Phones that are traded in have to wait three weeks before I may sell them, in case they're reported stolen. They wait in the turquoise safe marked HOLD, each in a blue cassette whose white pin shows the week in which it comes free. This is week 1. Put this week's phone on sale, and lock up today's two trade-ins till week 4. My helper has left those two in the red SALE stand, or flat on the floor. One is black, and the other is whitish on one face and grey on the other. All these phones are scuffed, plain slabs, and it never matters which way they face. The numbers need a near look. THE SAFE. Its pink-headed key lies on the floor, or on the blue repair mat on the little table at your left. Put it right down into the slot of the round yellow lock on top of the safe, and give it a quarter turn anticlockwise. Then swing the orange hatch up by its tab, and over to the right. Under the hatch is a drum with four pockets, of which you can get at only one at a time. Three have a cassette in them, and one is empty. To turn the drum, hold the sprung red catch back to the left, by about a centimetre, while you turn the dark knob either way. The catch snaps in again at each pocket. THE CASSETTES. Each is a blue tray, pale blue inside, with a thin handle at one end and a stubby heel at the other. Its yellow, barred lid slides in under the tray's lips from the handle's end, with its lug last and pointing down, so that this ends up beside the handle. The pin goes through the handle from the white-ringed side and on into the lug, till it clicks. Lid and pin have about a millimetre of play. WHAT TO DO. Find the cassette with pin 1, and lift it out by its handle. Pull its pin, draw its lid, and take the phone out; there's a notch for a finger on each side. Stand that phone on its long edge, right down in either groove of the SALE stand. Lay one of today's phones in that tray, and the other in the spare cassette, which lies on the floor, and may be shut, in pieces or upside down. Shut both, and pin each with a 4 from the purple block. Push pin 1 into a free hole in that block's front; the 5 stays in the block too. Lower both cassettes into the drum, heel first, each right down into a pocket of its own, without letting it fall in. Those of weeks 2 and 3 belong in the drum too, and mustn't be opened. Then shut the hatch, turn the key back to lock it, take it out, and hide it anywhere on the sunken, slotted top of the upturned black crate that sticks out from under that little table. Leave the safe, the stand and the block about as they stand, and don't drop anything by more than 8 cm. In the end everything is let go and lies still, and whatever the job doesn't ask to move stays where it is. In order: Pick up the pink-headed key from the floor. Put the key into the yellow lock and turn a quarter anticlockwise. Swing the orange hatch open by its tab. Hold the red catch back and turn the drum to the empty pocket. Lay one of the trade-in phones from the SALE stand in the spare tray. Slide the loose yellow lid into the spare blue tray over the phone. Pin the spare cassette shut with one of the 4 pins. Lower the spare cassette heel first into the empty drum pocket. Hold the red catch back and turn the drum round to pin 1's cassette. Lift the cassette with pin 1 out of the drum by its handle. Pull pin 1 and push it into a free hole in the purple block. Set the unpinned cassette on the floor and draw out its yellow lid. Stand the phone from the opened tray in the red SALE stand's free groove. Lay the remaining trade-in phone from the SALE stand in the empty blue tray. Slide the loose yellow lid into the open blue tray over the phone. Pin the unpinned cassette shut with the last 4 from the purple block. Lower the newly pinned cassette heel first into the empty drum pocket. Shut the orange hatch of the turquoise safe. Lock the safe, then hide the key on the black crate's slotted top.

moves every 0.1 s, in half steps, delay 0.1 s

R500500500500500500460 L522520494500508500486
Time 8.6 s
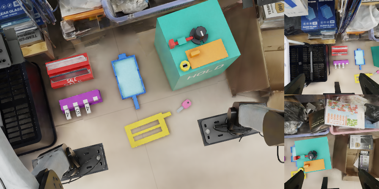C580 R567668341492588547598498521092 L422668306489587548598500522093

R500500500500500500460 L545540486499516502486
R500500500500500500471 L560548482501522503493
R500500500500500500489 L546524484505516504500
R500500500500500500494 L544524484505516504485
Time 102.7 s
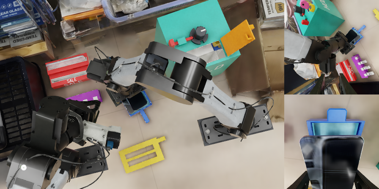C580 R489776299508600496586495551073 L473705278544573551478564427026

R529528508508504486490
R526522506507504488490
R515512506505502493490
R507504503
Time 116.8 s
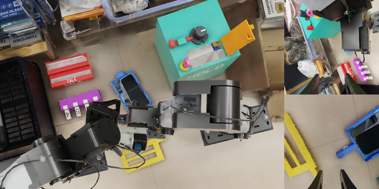C580 R507774270482598498503502600031 L485701279536572560488567427044

R547510470501468498500 L495524563492478492500
R545508471500470500500 L504538562486490492500
R545506469500468500500 L506552568481496494500
R551510467500466500500 L508570560476498496500
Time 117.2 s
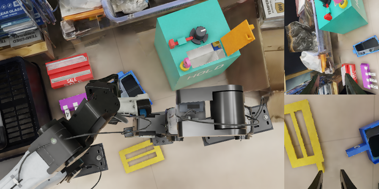C580 R511774265480598495484501599031 L485700294530568567508568427044

R550514464500464500500 L507574555475496492500
R547516476501472498500 L506564533479496493500
R540534487500482496500 L498562521480488492500
R539554495500490494500 L494564519479480489500
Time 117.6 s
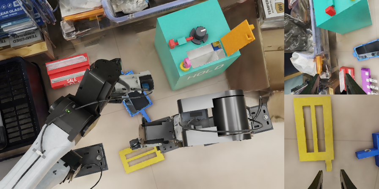C580 R512774260475596492468500595031 L487708305530573562514561422044

R548554499501494487500 L481574514478466486500
R555538503501496483500 L475580503476458486500
R544520503501498487500 L470578494476452486500
R538516503500500489500 L465576496478446486500
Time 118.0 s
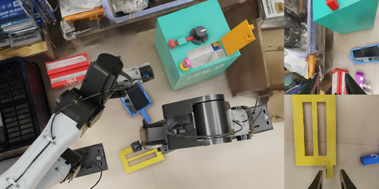C580 R513779259474596491465499594031 L487716308527576560528553420044

R538516503500500489500 L460574496478444486500
R540516504500500489500 L460574496479442487500
R533514503499500491500 L458574496479442487500
R519508501 L457574495479440489500
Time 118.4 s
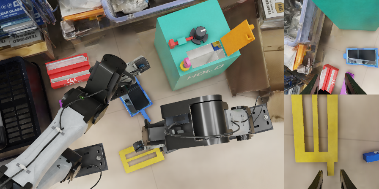C580 R516780259477597492465500594031 L484725309519579558550543425044

R508504501 L457574495479440489500
L457572495481440488500
L456572492481440488500
L454572490480440490500
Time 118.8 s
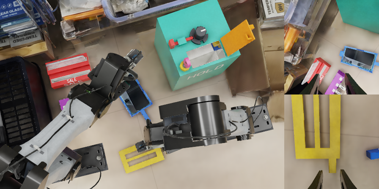C580 R518781259479597491464501593031 L481734309510584554571532437044

L454570490480440490500
L454570490480440490500
L456568492483442489500
L458566491483442489500
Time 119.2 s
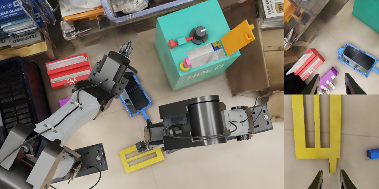C580 R518781259479597491464501593031 L477743310502588547587522456044

L459564489482442490500
L461564490482442490500
L465560496486442488500
L468554504486442486500
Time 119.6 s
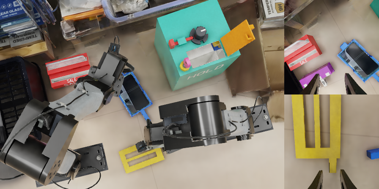C580 R518781259479597491464501593031 L472753308495592538597514478044

L472550506486442486500
L476550505486444486500
L487552510487444484500
L495552513487444484500
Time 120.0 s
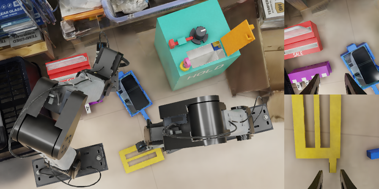C580 R518781259479597491464501593031 L468762309491595528600508504044

L520550526487444484500
L537548535486446486500
L530534526489458489500
L532530518490464492500
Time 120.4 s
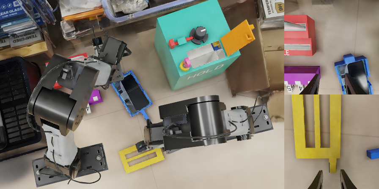C580 R518781259479597491464501593031 L471769315492597521596502528044

L532530511490470494500
L533532514490472494500
L527530509491476496500
L513522499492482499500
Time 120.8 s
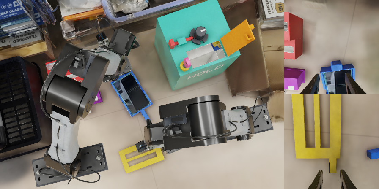C580 R518781259479597491464501593031 L478773320493598517591499541044

L505524493494486500500
L498528488494490500500
L496530488493492501500
L498530490495494502500
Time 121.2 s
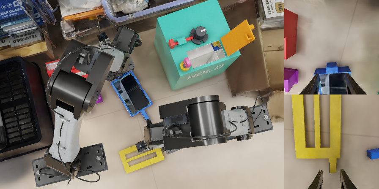C580 R518781259479597491464501593031 L479776320494599515589499546044

L500526496
L500526496
L500526496
L498520495
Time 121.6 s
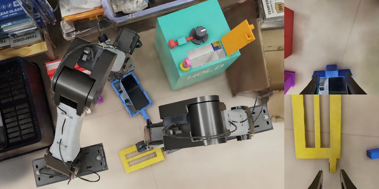C580 R518781259479597491464501593031 L480779320494599514588499547044

L496514494
L496510494
L496510494
L496510494
L496508494
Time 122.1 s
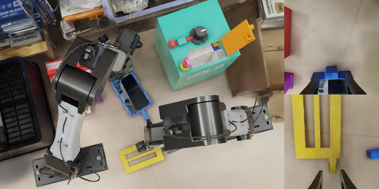C580 R518781259479597491464501593031 L480780320493599513588500548044

L497504497
hold
hold
R499502502 L502504496500496500500
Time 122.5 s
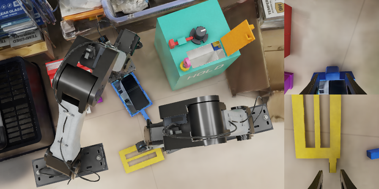C580 R518781259479597491464501593031 L480781320493599513588500548044

R498506504502502501500 L505508493498492499500
R497512503 L503512493500492500500
R498516504501504503500 L502516494501492498500
R498518504 L499518497
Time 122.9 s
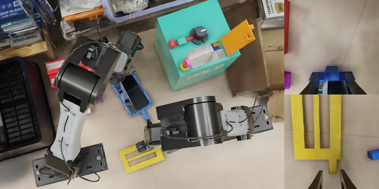C580 R517782259478597491464501593031 L480782319493599513586499551044

R500518504 L496520494
R502516505502504501500 L495518491
R498514504 L496516494
R498516504501504503500 L497516497
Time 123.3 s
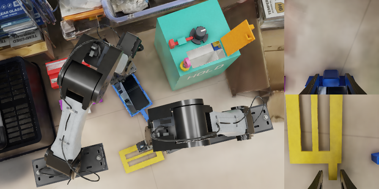C580 R517785259476597491464500593031 L481785319493599513585499552044

R500516504 L497516497
R500510504 L499510497
R498504504
R495500502
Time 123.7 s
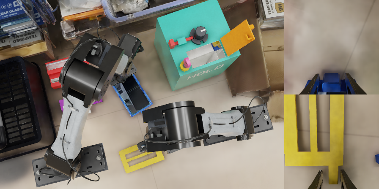C580 R518787259476597491464500593031 L480787319493599513585499552044

R495500502
R497500503
R496500505
R497500503
R497500503
R497500503
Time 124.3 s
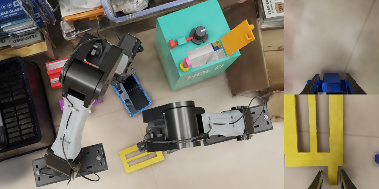C580 R518787259476597491465500594031 L480787319493599513585499552044

R497500503
hold
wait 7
R498500499499498502470 L498500499500500500460
R498500499500498500470 L498500499500500500460
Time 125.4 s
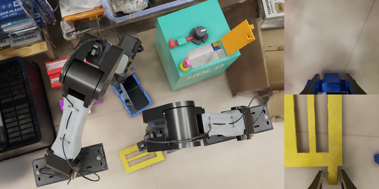C580 R518787259476597491466500594022 L480787319493599513585499552036

R500500500500498500488 L498500499500500500475
R501500498500498500488 L498500499500500500474
R501500498500498500488 L498500499500500500474
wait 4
R499492497500502500490
R495482496
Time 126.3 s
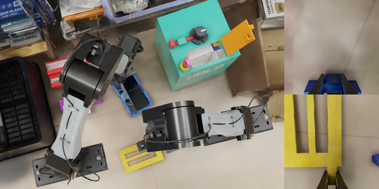C580 R517787260475597492465499594014 L480787319493599513585499552028

R495480491499516502490
R492480488500530506490
R495484487499544508490
R498486490500556511490
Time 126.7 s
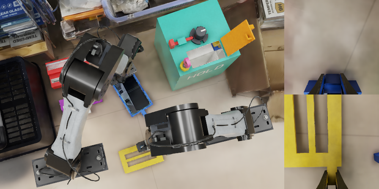C580 R518786258476597493470500596014 L480787319493599513585499552028

R497486492499562513490
R500488494500566511490
R506490496500568511490
R505490498500568511490
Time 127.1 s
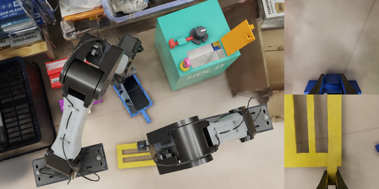C580 R517785255471596499494499600014 L480787319493599513585499552028

R510492502501570509490
R511492505501570509490
R506490500500570511490
R500488496500570515490
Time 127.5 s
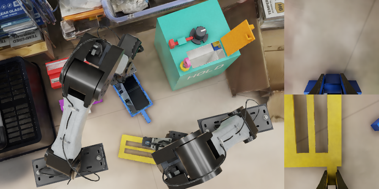C580 R522786254472596509521497598014 L480787319493599513585499552028

R500486494499570517490
R499484491499568519490
R501484492499568519490
R502486490499568519490
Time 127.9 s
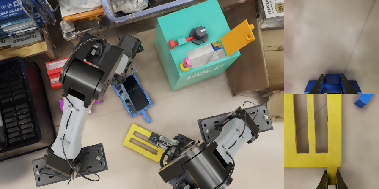C580 R526786253476595519548495588014 L480787319493599513585499552028

R503486488497568518490
R501486487497562518490
R499486491498552516490
R500490494498546516490
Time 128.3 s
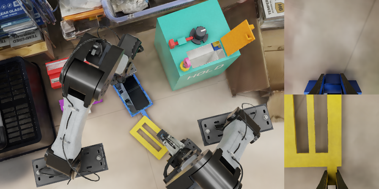C580 R530786251481595526570494571014 L480787319493599513585499552028

R497492492498544516490
R495492496498534514490
R491496501500524511490
R489502506501516509490
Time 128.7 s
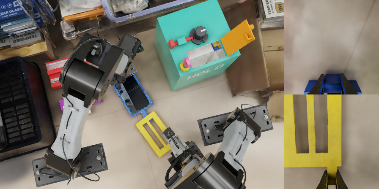C580 R531786250483594528582498558014 L480787319493599513585499552028

R488504508501510507490
R494502510504508506490
R494500510504506506490
R494498508502506505490
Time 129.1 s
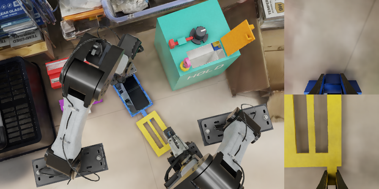C580 R530787250483594528583499555014 L480787319493599513585499552028

R496498509502506505490
R496498509502506505490
R496498509503506503490
R498498510503504503490
R499498508
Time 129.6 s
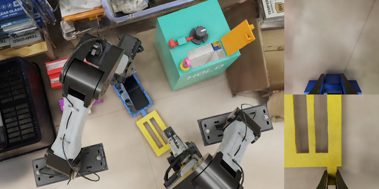C580 R530787250482594528584500554014 L480787319493599513585499552028

R499498508
R500498506
R502498505
R502500505
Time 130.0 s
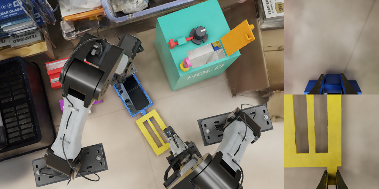C580 R529786251481594529585501553014 L480787319493599513585499552028

R503500503
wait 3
R496500498500502500490 L501500498502500501490
R492500499499504502490 L501500498504500502490
R487500501
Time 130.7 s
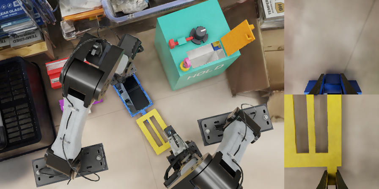C580 R530786252481594530585500553014 L480787319493599513585499552028

R484500502499504502490
R483500504
R482500506
R485500500
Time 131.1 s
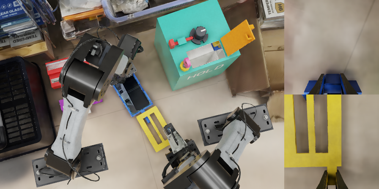C580 R529786253482594530587501549014 L480787319493599514585499552028

R490500498
R493500495
R493500495
R493500495
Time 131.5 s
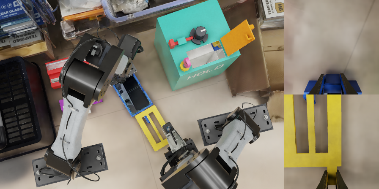C580 R528786254482594530587501549014 L480787319493599514585499552028

R493500495
R493500495
R493500495
R493500495
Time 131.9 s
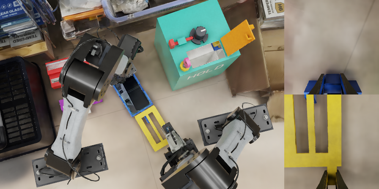C580 R528786254482594530586500551014 L480787319493599514585499552028

R493500495
R495500496
hold
hold
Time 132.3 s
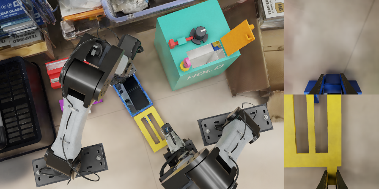C580 R527786253481594530586501551014 L480787319493599514585499552028

hold
R497500503
R497500507 L501502498500502500490
R496500509
R500500511
R501502513
R501502513499498497490
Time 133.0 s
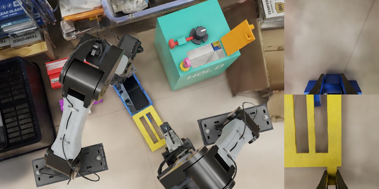C580 R525786254481594529587502550014 L480787319493599514586499552028

R505504515498496495490
R506504516497496492490
R511504511497494492490
R514502504497494492490
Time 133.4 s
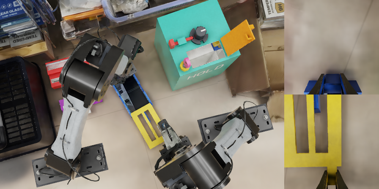C580 R524787256481594528587503549014 L480787319493599514586499551028

R517502501499494493490
R515502500498496495490
R515502500498496495490
R515502500498496495490
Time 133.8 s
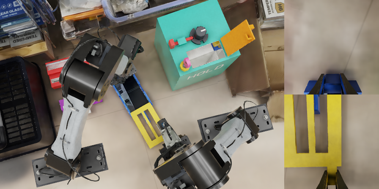C580 R524787256481594528587503550014 L480787319493599514586499551028

R513502499498496495490
R512502498
R510502498
R508502497
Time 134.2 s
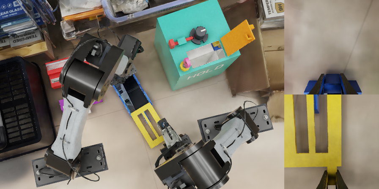C580 R525787257481594528585501552014 L480787319493599514586499551028

R506502496
R505502498
R505502498
R503502499
hold
hold
R503502497
R503502497
R503502497
hold
hold
R504502500
R504502500
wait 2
R500502500499502497508
R497502503498502495500
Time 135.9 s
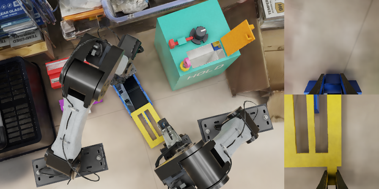C580 R524787257481594528586502552014 L480787319493599514586499551028

R494502504
R489500511503500499500
R485498520
R483498525508498501500
